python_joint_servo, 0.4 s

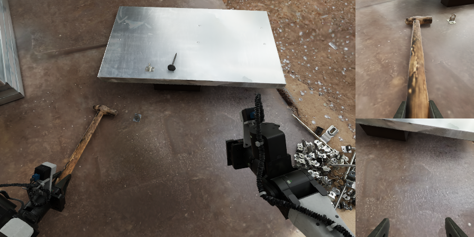R joints 17 68 44 -23 6 6, 327 -151 157, 69 10 -72, 14 -99 0, 70. L joints 54 93 29 3 57 58, 276 365 38, 83 -29 -47, -34 -94 -1, 26. Camera 76 31 813, 44 -2 -90, -3 -100 0
right.servo_j([0.294, 1.185, 0.774, -0.397, 0.104, 0.106])
right.gripper.move(0.070)
left.servo_j([0.939, 1.623, 0.499, 0.054, 1.000, 1.009])
left.gripper.move(0.026)

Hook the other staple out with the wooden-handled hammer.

right.gripper.move(0.071)
left.servo_j([0.951, 1.688, 0.477, 0.133, 1.040, 0.997])
left.gripper.move(0.050)
